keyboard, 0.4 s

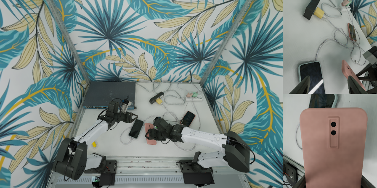R 78 808 276, -51 84 18, 86 50 8, 74. L -45 747 397, 77 53 36, 63 -58 -51, 58. Camera 897, 1 78 62, 100 -1 0

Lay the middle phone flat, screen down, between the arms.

R> a3 f20 s27 i1 e1 l16 x15 L> a14 f7 s7 i10 j11 x9
